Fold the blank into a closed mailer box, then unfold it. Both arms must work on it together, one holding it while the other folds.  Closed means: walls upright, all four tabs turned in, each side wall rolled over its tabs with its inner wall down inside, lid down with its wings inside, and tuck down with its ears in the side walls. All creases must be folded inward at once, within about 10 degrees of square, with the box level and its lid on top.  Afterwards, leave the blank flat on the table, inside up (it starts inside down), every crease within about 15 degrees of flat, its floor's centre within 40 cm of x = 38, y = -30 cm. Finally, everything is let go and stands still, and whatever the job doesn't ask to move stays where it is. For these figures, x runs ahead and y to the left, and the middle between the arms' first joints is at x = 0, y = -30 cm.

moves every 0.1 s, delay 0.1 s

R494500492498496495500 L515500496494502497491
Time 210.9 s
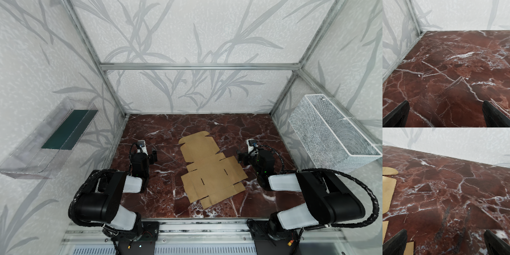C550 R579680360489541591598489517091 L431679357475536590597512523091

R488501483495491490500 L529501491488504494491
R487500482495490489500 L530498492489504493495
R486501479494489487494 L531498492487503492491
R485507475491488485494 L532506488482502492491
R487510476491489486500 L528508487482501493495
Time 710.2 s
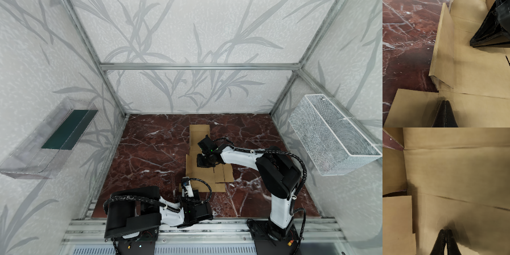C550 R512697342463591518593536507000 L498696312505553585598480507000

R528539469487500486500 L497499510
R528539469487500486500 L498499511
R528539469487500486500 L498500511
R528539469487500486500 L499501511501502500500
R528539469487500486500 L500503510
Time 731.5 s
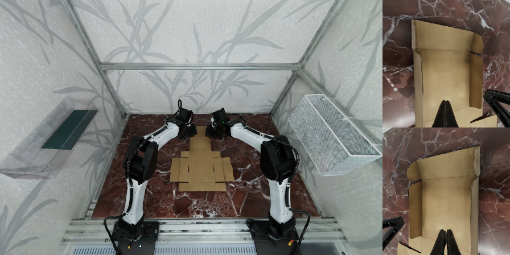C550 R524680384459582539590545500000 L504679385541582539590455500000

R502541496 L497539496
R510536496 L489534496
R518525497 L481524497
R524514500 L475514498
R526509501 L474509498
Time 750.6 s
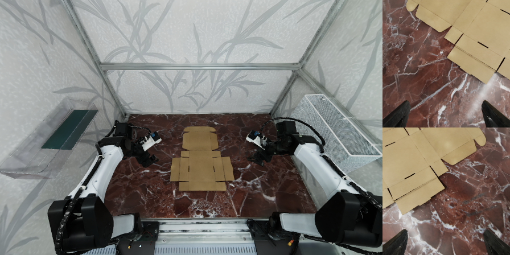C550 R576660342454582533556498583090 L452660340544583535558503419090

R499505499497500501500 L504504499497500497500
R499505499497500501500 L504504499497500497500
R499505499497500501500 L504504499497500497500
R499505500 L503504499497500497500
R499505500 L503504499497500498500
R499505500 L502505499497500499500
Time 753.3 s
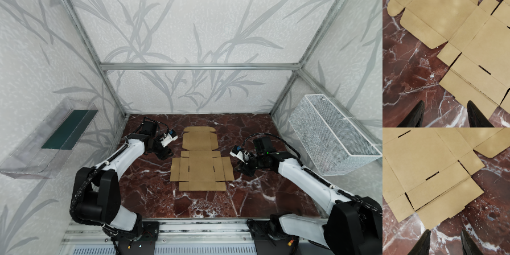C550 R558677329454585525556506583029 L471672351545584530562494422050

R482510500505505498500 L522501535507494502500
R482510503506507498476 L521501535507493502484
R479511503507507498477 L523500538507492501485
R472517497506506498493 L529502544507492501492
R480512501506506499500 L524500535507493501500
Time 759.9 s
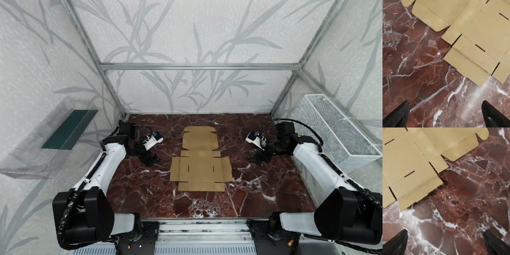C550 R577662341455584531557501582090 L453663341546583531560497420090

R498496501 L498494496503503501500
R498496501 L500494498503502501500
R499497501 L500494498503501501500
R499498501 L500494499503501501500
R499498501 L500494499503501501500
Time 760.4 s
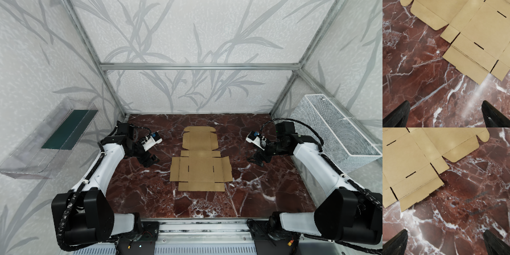C550 R576661341454583531557501582090 L453663340546583531559497419090

R499498501 L500494499503501501500
R499498501 L500494499503501501500
R499498501 L500494499
L500494499503501501500
L500494499
L500495499
L500498499
hold
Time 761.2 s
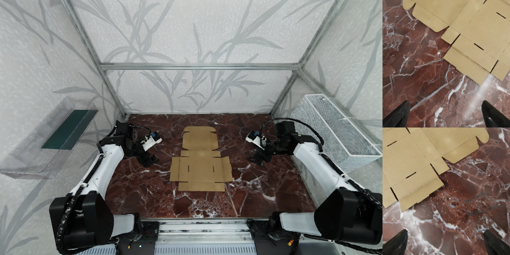C550 R576661342454583531556500583090 L453661340546582533558500419090

hold
hold
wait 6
R490511497499503500470 L513507500500500500482
R480521493498505499470 L526513499500500500482
R474531490498507498485 L537517500500499500491
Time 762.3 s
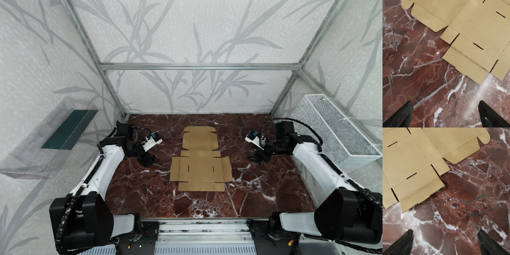C550 R574662341453583530555501583068 L455663339547583531557499418077

R485522494500508497500 L526510504502497500500
R489519500502511496469 L524509509503495500482
R487520503503512495469 L526510510504494501481
R480528498502512495484 L534514509503495501490
R488521500502511496500 L525509509503495500500
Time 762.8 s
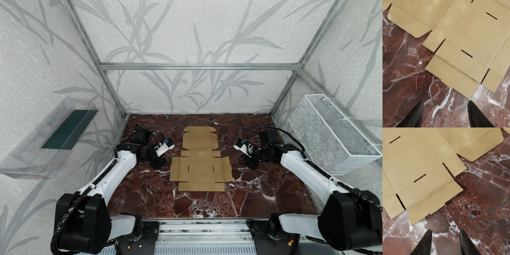C550 R563673336455585527558505582031 L469670336547583528554497416055

R490520503503513496469 L524509512503494500481
R487521505504514496469 L527513512503494500481
R480528500503514495489 L536519509502495501490
R487522502502512496500 L526516509501495500500
R499513508503511497500 L525514512502493500482
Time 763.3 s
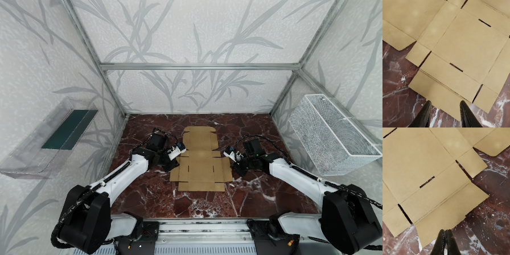C550 R553683331461588527562504578000 L482675335547584528553498415036

R507504512504510498500 L529514513503493500482
R509502509504508499500 L537518510503494500490
R508503506503506498500 L528515509502495500500
R508504504502505498500 L526514511503494500481
R508504504502505498500 L530514512503494499481
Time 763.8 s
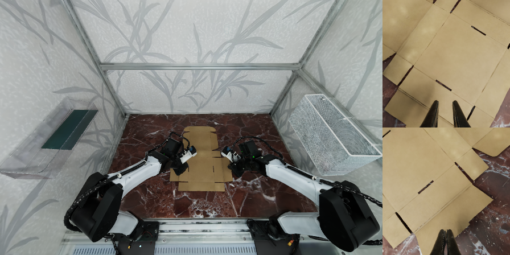C550 R551684333462588530566503575000 L494681334546584528554498416011

R508504504502505498500 L538518511503494499495
R508504504502505498500 L531512510503495499500
R508504504502504498500 L518517515504494498500
R508504504502504498500 L509522518506494497500
R508504504502504498500 L505521517505495498500
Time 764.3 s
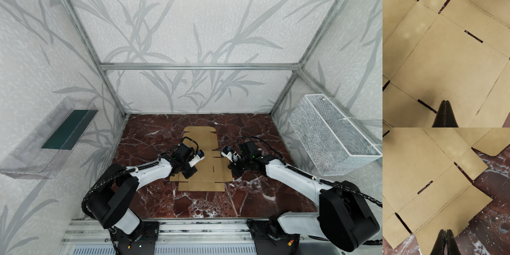C550 R551684333462588530567503574000 L504689333546585528554498416000

R508517503502504498500 L502520512503496499500
R508530503502504498500 L503510513504496499500
R508532503502504498500 L504507513505496498500
R507525505503504498500 L502511510503496499500
R506513510505504499500 L499513506501497501500
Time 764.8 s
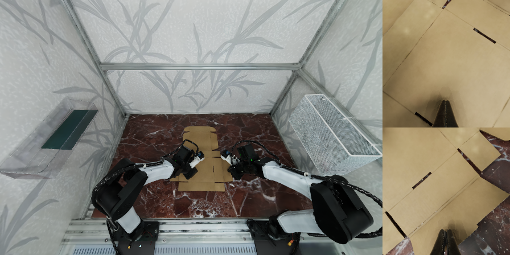C550 R552692331464589528567504574000 L504695335546584530556499417000

R505511510506504499500 L498513504500498502500
R507514507504504499500 L496513501499498502500
R508516504503504498500 L495516499497498503500
R509514502502504497500 L495516499497498503500
R511513499500504496500 L495515499497498503500
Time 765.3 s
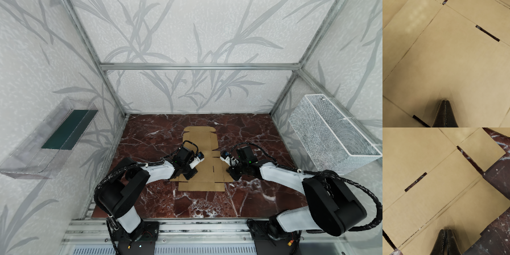C550 R551696333463588530567503574000 L504697335546584530556499417000

R511510499500504496500 L495515499497498503500
R511508499500504497500 L495515498497498503500
R509497502502504498500 L498501503500498502500
R507487505503504499500 L501487508502497500500
R507467505503504499500 L501467507502497500500
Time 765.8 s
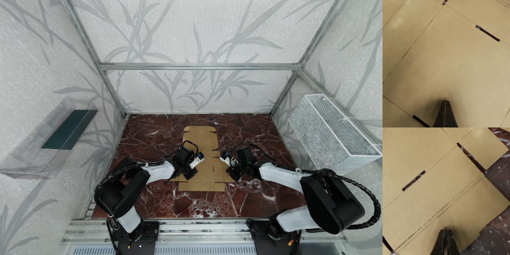C550 R552697332463588530567503574000 L504697335546584530556499417000

R506448506504504499500 L501448507502497500500
R516445510504502500530 L489445511503497499518
R528457508503499500530 L474457511503497499518
R538472503499497499520 L459476506500497501513
R528487496498496498500 L469491501498499502500
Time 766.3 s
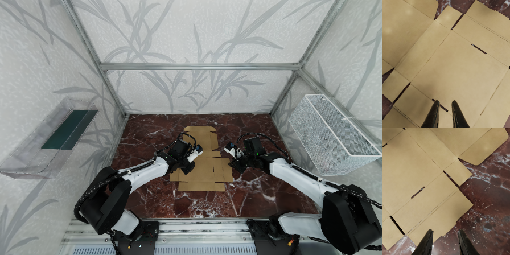C550 R556679338462585536568500573029 L500681338547582534558501419017

R523482498500493500531 L471492497498501502519
R523476501502492501531 L469490497498503501519
R529468506503492502516 L462484499499502501510
R521475504503493501500 L471487500
R519478500502492502531 L474486498500503500519
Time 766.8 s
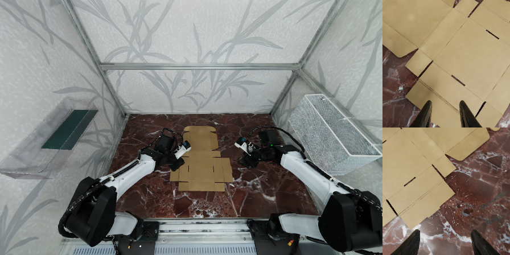C550 R567670340459585534565500576060 L485676339544583534561500420035

R522480498500491502531 L472485499500503500519
R529474503500491502516 L464480502500503499510
R521481502500493501500 L475481503501503499500
R508493495499494501500 L477478504502504499519
R500503489498496501500 L474478503502504499519
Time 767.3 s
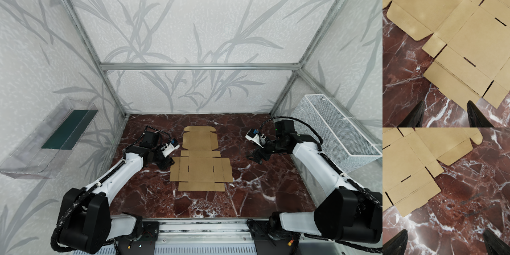C550 R576660344455583534559498581090 L472672338544584532561499420058

R500504491498498501500 L468475504502503499510
R501503495 L475478504503503499500
R501503495 L482480501502504499519
R501503496 L485483500501504499518
R502503496 L484483502502503499510
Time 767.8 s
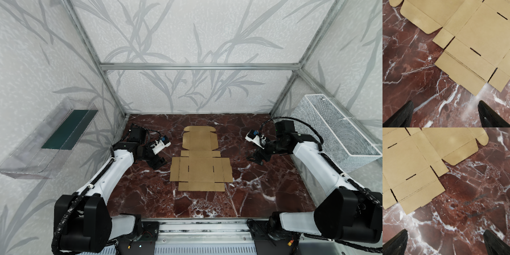C550 R575660343453583532556500583090 L461667339544584532560499420085

R502503496 L486484504502502499500
R502504496 L490487503502502499500
R502503496 L492488503
R502503496 L492489503
R502503497 L492489504
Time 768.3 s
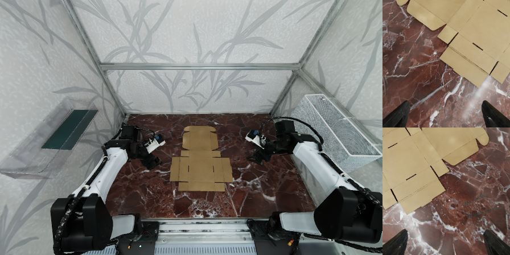C550 R575660343453583532556500583090 L456664339545584532559499419090

R502503496 L493489505
R502503496 L493489505
R502503496 L496491505
R502503496 L498493505
R502503497 L500495505
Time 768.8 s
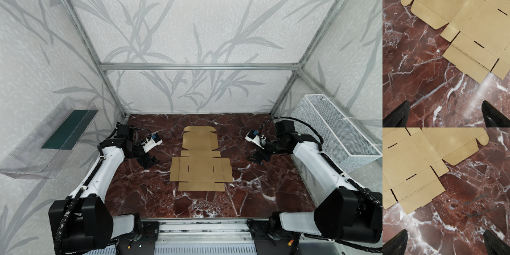C550 R575660343453583532556500583090 L453662339545583533559500419090

R502503496 L500495505
R501503497 L500495506
R501503497 L500495506
R501502497 L500495506
R501502497 L500495506
R501502498 L500495506
R501502498 L500495506
R501501498 L500495506
R501501498 L499496505
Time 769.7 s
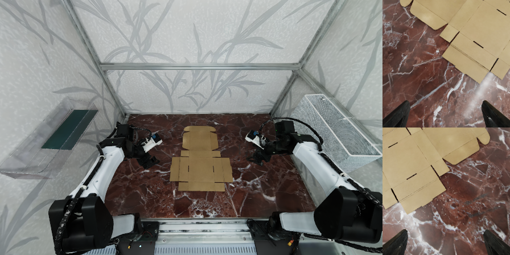C550 R575661342453583531556500583090 L453662339545583532558500419090

R501501498 L500498503
R501501498
R501502498
R501502498
R501501498
hold
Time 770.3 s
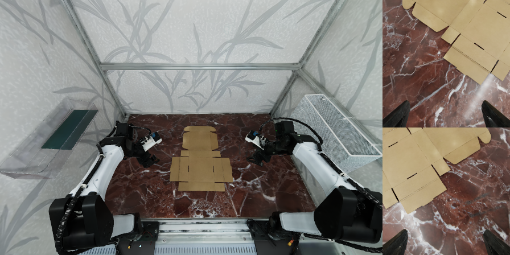C550 R575661342453583530556501583090 L453661340546583533558500419090

hold
hold
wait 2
R501498500
hold
hold
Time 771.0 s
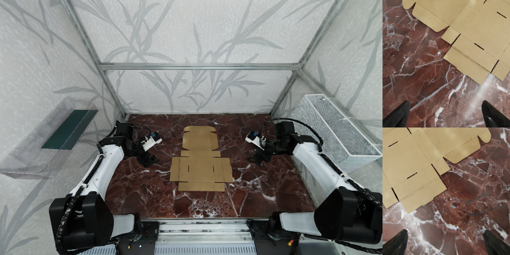C550 R576661341453583531556501583090 L453661340546583533558500419090

hold
hold
R486506499500500500482 L510508499499500500478
R473512497500500500482 L519516498499499500478
R462518496500500500490 L527524497499498501488
R472513501 L519523497499496502500
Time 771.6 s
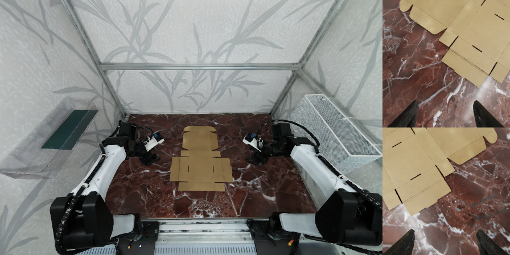C550 R572663340452583529555502584073 L455661340547582532557500418069

R475512506502504498482 L516520501500494503476
R473513508503505498482 L517519504502493503477
R465517505503505498490 L522524503502493503488
R474512506503505498500 L516520502502494503500
R475511509504506498481 L514519505503493503476
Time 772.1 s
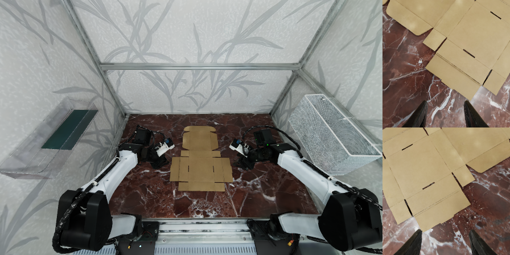C550 R556671336451583525552505586055 L468672337546584528557496418046

R472511510505506498481 L516520506503492503477
R465517507504505498490 L522527503502493504488
R473515507503505499500 L516523503501493503500
R474517510502507499482 L514523505502492503477
R471518510502507499482 L516522507503492503477
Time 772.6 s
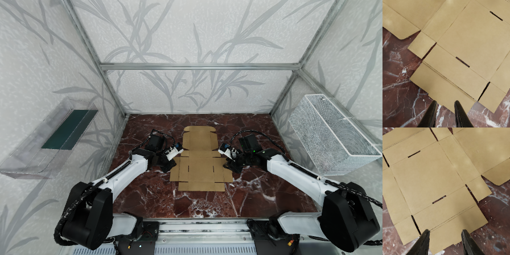C550 R545675334451583526551503586036 L477678336544585528558497419023

R462521507503505499490 L521527505502492503493
R471517507503505499500 L516523504502493503500
R472516509503506499481 L505524506503493502500
R469515510504506499481 L497525507504494502500
R461519508504505499495 L495531506503495502500
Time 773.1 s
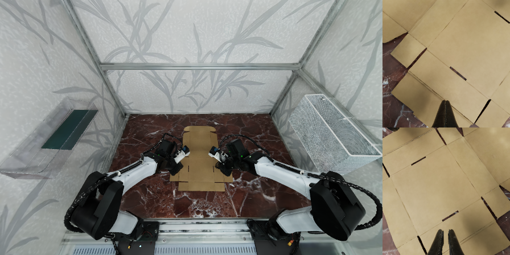C550 R532682333452584526553503585002 L485687336542586530562497421000

R468513509504505500500 L495525505503496502500
R481519514505506501500 L496514506504496501500
R490525518506506502500 L496504507505497501500
R494523516506505501500 L496502506504497501500
R498521511504504500500 L495507503503497502500
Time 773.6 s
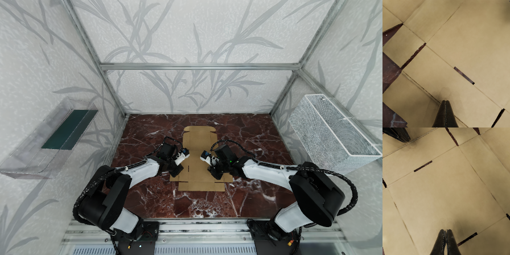C550 R524691331453584526553503585000 L485693337541586531563497422000

R497511512505504500500 L495511502503497502500
R496509513505503501500 L494515501502497502500
R498513510504503500500 L493518500502497503500
R501515506502503498500 L493517498500498503500
R503514503501503497500 L492516496499498504500
